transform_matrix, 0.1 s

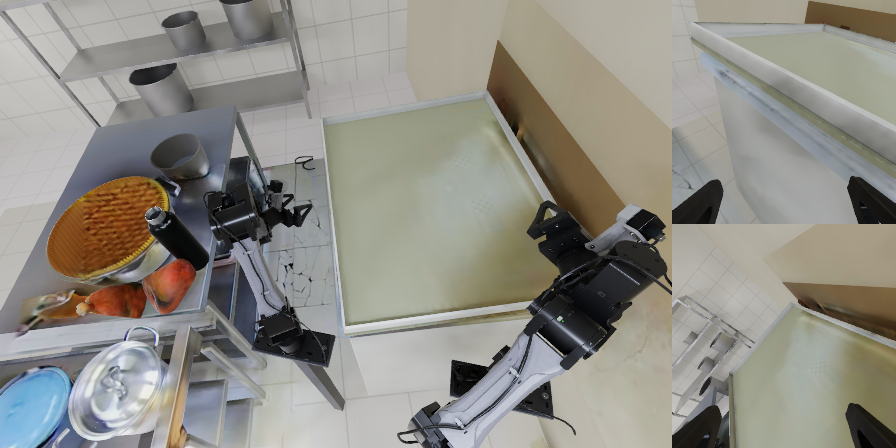R 215 -283 703, 98 3 -20, -11 -74 -67, 91. L 431 360 402, 84 -49 -24, -47 -87 14, 91. Camera -220 -49 1243, 55 25 -80, 24 -96 -14
right matrix: 0.166 -0.110 0.980 0.215 -0.676 -0.736 0.032 -0.283 0.718 -0.668 -0.197 0.703; gripper: 0.091
left matrix: 0.279 -0.471 0.837 0.431 0.005 -0.871 -0.492 0.360 0.960 0.142 -0.240 0.402; gripper: 0.091

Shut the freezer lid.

done
